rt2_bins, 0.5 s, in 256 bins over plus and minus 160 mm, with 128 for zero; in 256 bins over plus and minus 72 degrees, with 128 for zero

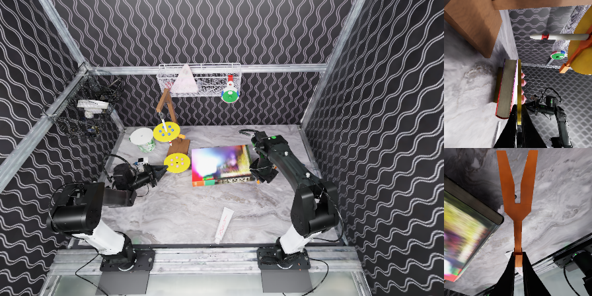R 281 -233 139, 1 1 -100, -71 -70 -2, 12. L 356 196 124, 63 -75 -18, 14 -11 98, 5. Camera -126 -70 867, 63 0 -78, -1 -100 -1

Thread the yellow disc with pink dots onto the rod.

0 142 139 136 128 128 152 255 149 166 118 129 129 138 255
